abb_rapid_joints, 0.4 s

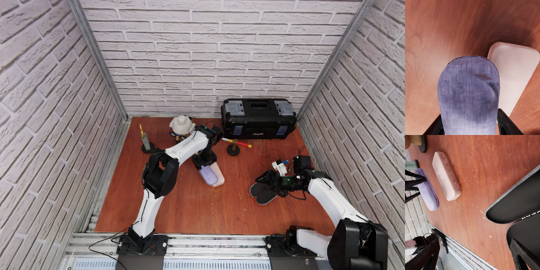R joints -6 68 39 -48 -43 14, 227 -214 118, 25 66 -71, -16 -69 -70, 86. L joints -37 124 107 -75 0 -68, 332 57 89, -2 2 -100, 52 -85 -3, 58. Camera -116 73 900, 62 -1 -78, 1 -100 2
T_ROB_R: MoveAbsJ [-5.8,67.7,39.4,-47.7,-43.2,14.2], vmax, fine, tool0;
T_ROB_R: g_MoveTo 86.0;
T_ROB_L: MoveAbsJ [-36.6,124.3,107.1,-74.5,-0.4,-68.4], vmax, fine, tool0;
T_ROB_L: g_MoveTo 58.2;

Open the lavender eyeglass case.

T_ROB_R: MoveAbsJ [29.6,69.9,45.6,-35.6,-6.3,24.8], vmax, fine, tool0;
T_ROB_R: g_MoveTo 85.6;
T_ROB_L: MoveAbsJ [-25.7,102.2,73.8,-60.2,-0.3,-58.9], vmax, fine, tool0;
T_ROB_L: g_MoveTo 45.3;
